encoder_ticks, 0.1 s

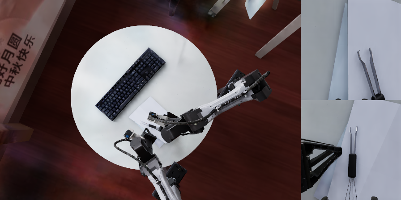R joints 66 107 84 -38 13 49, 223 95 123, 40 33 -85, 28 -93 -24, 41. L joints -20 76 29 -10 17 -32, 260 164 37, 39 -45 -80, 2 -87 49, 21. Camera 272 103 1031, 6 -9 -99, -81 -58 0
2796,3261,3003,1610,2199,2611,41,1819,2912,2374,1937,2238,1684,21

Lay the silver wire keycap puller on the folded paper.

2783,3148,2906,1566,2199,2602,45,1819,2912,2374,1937,2238,1684,22
